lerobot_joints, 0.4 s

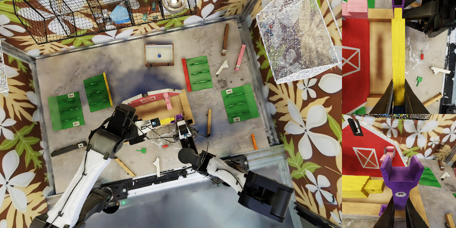R joints 55 84 16 47 49 13, 279 -117 115, 97 7 -25, 9 -99 6, 18. L joints -37 97 81 -56 19 45, 271 35 154, 4 -43 -90, -100 -9 0, 20. Camera 248 -70 867, 8 -2 -100, -21 -98 0
{"right_j1.pos": 55.1, "right_j2.pos": 84.1, "right_j3.pos": 15.9, "right_j4.pos": 47.0, "right_j5.pos": 49.2, "right_j6.pos": 13.5, "right_grip.pos": 19, "left_j1.pos": -36.6, "left_j2.pos": 97.3, "left_j3.pos": 80.8, "left_j4.pos": -55.8, "left_j5.pos": 18.9, "left_j6.pos": 45.1, "left_grip.pos": 21}

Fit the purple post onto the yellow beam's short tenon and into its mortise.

{"right_j1.pos": 55.5, "right_j2.pos": 85.0, "right_j3.pos": 16.3, "right_j4.pos": 47.7, "right_j5.pos": 49.6, "right_j6.pos": 13.8, "right_grip.pos": 0, "left_j1.pos": -36.6, "left_j2.pos": 97.3, "left_j3.pos": 80.8, "left_j4.pos": -55.8, "left_j5.pos": 18.9, "left_j6.pos": 45.1, "left_grip.pos": 0}
